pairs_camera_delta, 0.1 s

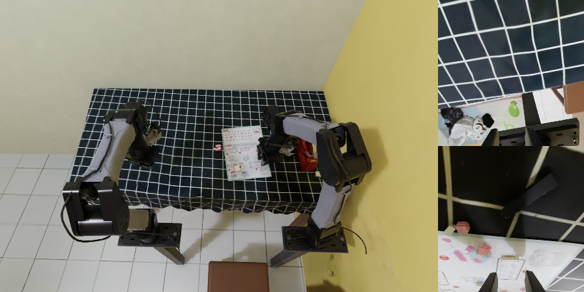R 171 58 960, -22 57 79, 26 81 -52, 26. L -244 64 834, 1 53 85, 96 24 -16, 25. Camera 879, -1 -52 -85

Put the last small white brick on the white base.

R: position x=+2 y=+2 z=+5 rotation rx=-0.3 ry=-0.3 rz=+0.5 grip=+1 | L: grip=+1
